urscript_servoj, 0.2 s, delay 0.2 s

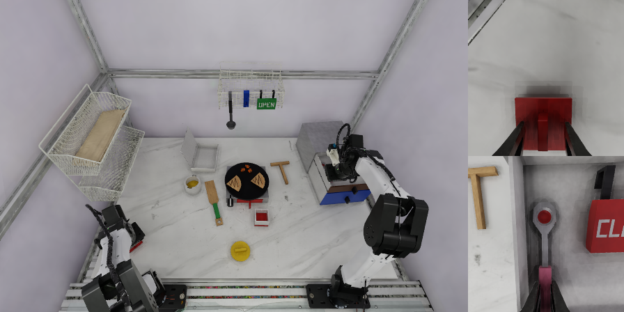R joints -9 100 82 -51 -4 -13, 405 -355 136, 37 1 -93, 8 -100 2, 11. L joints 34 64 28 -34 -4 -11, 179 434 32, 24 24 -94, 71 -71 0, 37. Camera -126 54 890, 65 -1 -76, 0 -100 1
servoj([-0.1620, 1.7533, 1.4339, -0.8879, -0.0689, -0.2256]) # right
rq_move(223) # right
servoj([0.5910, 1.1148, 0.4872, -0.6008, -0.0667, -0.1949]) # left
rq_move(154) # left

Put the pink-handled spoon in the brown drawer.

servoj([-0.1607, 1.7581, 1.4461, -0.9131, -0.0825, -0.2274]) # right
rq_move(255) # right
